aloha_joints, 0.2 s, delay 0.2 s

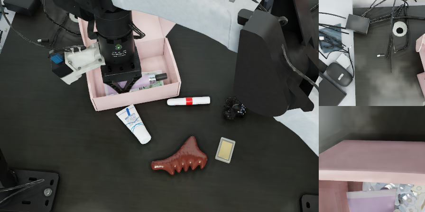R joints 61 148 140 -85 -7 -47, 213 122 36, -13 1 -99, 94 30 -13, 29. L joints 12 77 97 -84 6 11, 274 351 297, 46 -1 -89, 0 -100 1, 92. Camera -98 19 556, 46 4 -89, 9 -100 0
[0.212, 1.340, 1.698, -1.461, 0.107, 0.186, 1.00, 1.072, 2.586, 2.438, -1.480, -0.121, -0.812, 0.32]

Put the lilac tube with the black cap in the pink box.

[0.212, 1.340, 1.698, -1.461, 0.107, 0.186, 1.00, 1.063, 2.546, 2.369, -1.418, -0.139, -0.813, 0.00]
